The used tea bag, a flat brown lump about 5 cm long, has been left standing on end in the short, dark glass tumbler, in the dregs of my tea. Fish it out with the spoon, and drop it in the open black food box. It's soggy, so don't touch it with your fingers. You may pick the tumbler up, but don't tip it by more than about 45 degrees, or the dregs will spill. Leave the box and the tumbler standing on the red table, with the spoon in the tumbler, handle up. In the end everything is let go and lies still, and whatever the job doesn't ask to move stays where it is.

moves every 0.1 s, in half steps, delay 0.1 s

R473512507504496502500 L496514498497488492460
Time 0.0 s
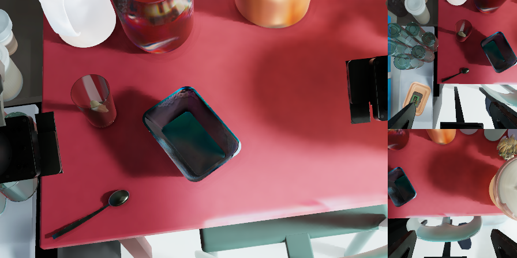C564 R545639328494588547600502508092 L432640314494590544599500512092

R446524514506492505500 L494526495496474485460
R447520510508492505500 L494526495496474483464
R443512506510496505500 L492524497498468482482
R437508509515496506500 L490526497498464480491
R445506506512498505500 L494522497498468482500
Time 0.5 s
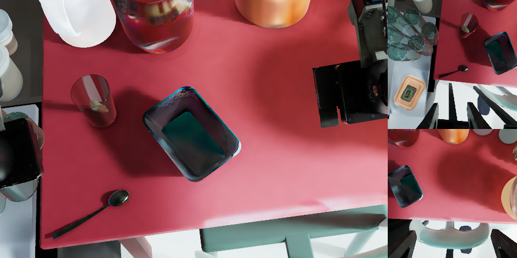C564 R535645331489587548599503517092 L430645313495592539597494525037

R447512506509498507500 L494524497498466480500
R440514512513496507500 L494528497498462478500
R449510507511496507500 L496524498498468480500
R447512504511496507500 L498526498498464480500
R440512512513496507500 L496530500498462480500
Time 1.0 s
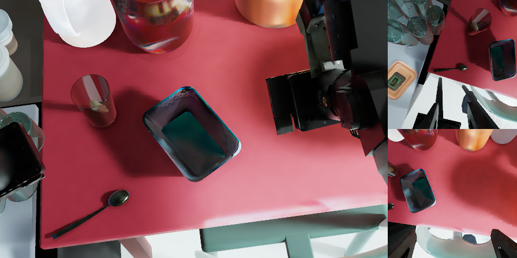C564 R522651334483584551597505524092 L429651311498594535588486545036

R449508509511496507500 L496526498496466481500
R449514509509496507500 L496526498496464479500
R442516514513496509500 L496530500496462479500
R449514509509496507500 L498530500496466481500
R447518508507494507500 L498532500496464481500
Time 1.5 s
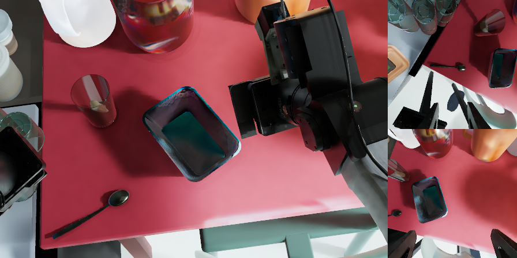C564 R510656337476579556595507532092 L428657310500595530574480564036

R440520516511492509500 L496534500496460479500
R448522513507494507500 L496530500496466483500
R446534512505492507500 L496532500494464481500
R438532517509490507500 L496536500494460481500
R446528512506492505500 L496530500496466483500
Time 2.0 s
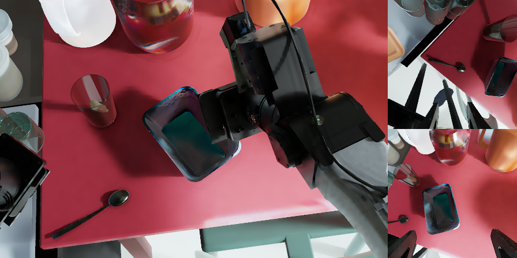C564 R498660340467573560591508540092 L427664310503596527557477579036

R445534510506490505500 L498534500494464483500
R438530517509490507500 L498536500494460483500
R448528513507492507500 L498532500494464483500
R444536512505488507500 L498536498492462483500
R438534515509486509500 L496538500494460483500
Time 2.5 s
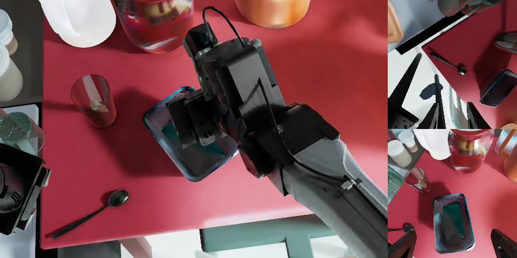C564 R486666344459567562587509548092 L427672309506597522536477590036

R445530510507486507500 L498534500494464485500
R443538506506482505500 L498536500492462485500
R432534511511478507500 L498538500492458483500
R439530507509480507500 L498534498492464485500
R439540504510476505500 L498538498492462485500
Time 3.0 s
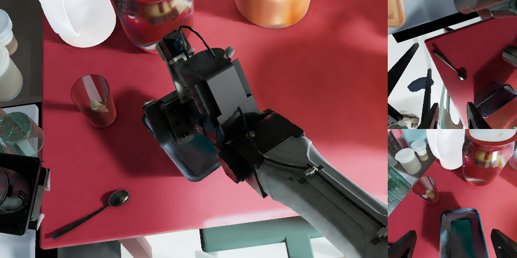C564 R475672348450559564582509556092 L426679309509598518514481597036

R433538509513474509500 L498540502492458485500
R441534506511476507500 L500536500491464487500
R442544500510472505500 L500540498490460485500
R439538504515470508500 L500540498492458485500
R448530500513474505500 L500536498491464487500
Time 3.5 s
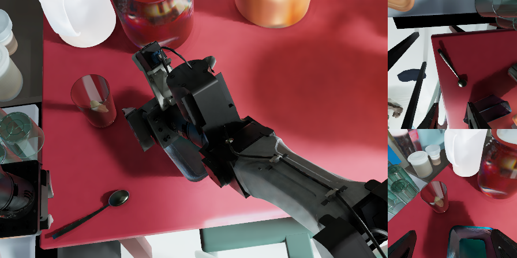C564 R464679352439549562574508567092 L426687309512598515491486599036

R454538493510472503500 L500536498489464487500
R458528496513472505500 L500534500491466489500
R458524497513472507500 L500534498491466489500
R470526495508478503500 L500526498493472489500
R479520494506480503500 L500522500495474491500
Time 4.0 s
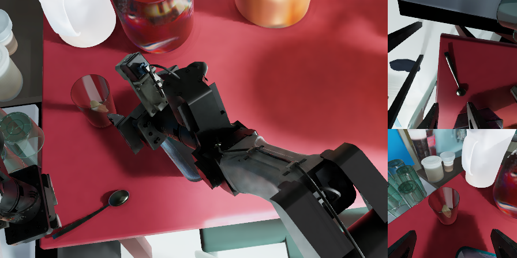C564 R456685354428540557563504577092 L426694308515598511471494596036

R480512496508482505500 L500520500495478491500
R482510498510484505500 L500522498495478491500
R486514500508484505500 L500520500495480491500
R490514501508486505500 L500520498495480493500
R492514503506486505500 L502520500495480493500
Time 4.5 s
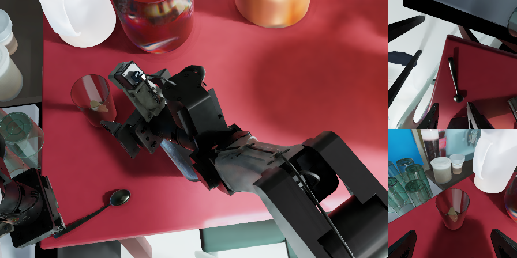C564 R452687353422535551556502583092 L426698308517598510460498592036

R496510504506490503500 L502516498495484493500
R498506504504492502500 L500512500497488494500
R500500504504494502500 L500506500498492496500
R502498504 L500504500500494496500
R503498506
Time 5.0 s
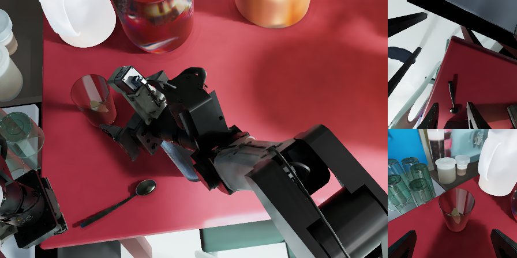C564 R450689353419533548551501586092 L426700308518598508454501589036

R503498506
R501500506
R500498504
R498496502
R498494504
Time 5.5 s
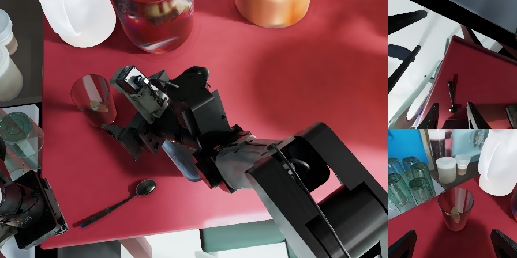C564 R451689353418532547550501586092 L426700308519598509452501588036

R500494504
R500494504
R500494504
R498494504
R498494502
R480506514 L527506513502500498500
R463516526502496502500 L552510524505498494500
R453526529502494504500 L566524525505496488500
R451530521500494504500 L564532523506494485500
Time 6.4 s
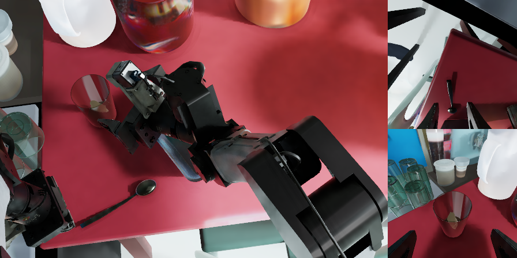C564 R448690357418531548550501586092 L429702310520597511452500588036

R463518510500494502500 L545524515503494486500
R463512508500494502500 L532526505501496488500
R459508506502492504500 L520528504501498492500
R459514504500492504500 L516530502501500494500
R464518498498492502500 L512526499
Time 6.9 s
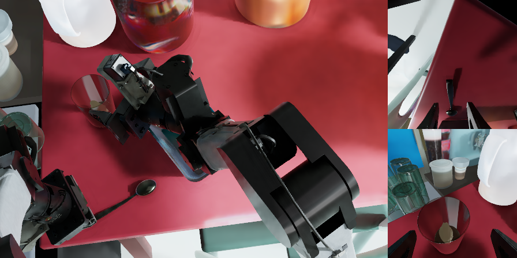C564 R443694363416528547549500587092 L435709313526596515449500586036

R466514494498494502500 L510518499
R468508495500494502500 L508514501
R471506493 L508512501
R472508495 L508512501
R472508495 L508512501
